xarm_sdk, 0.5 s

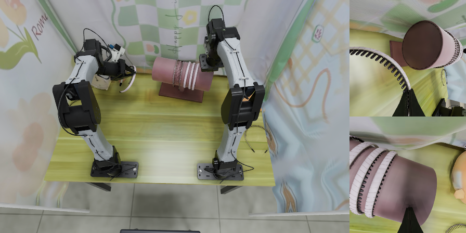R 405 -169 210, 27 3 -96, 16 -99 1, 0. L 398 168 184, 34 -74 -58, -18 -66 73, 3. Camera -185 -21 885, 46 0 -89, 2 -100 2
right.set_servo_cartesian([404.7, -169.4, 209.5, 179.4, -15.5, 9.2])
right.set_gripper_position(0)
left.set_servo_cartesian([398.4, 168.4, 183.7, 128.6, -20.9, 9.0])
left.set_gripper_position(28)

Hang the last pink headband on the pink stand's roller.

right.set_servo_cartesian([401.3, -162.9, 180.5, 180.1, -11.0, 9.5])
left.set_servo_cartesian([434.3, 107.4, 232.8, 110.2, -31.0, -3.2])
left.set_gripper_position(0)
